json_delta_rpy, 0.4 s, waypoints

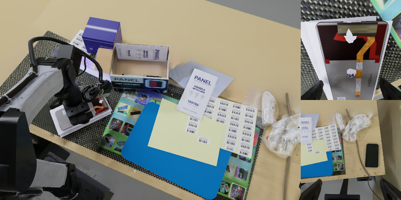R 273 -271 307, 47 1 -88, 2 -100 0, 92. L 209 331 41, 0 0 -100, -56 -83 0, 85. Camera 69 -6 780, 35 20 -92, 50 -87 0

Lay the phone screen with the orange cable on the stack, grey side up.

{"right": {"position": {"x": 0.1, "y": 0.1, "z": 0.1}}, "left": {"position": {"x": -0.7, "y": -0.1, "z": 14.7}, "rotation": {"roll": -0.4, "pitch": -0.1, "yaw": 0.4}}}
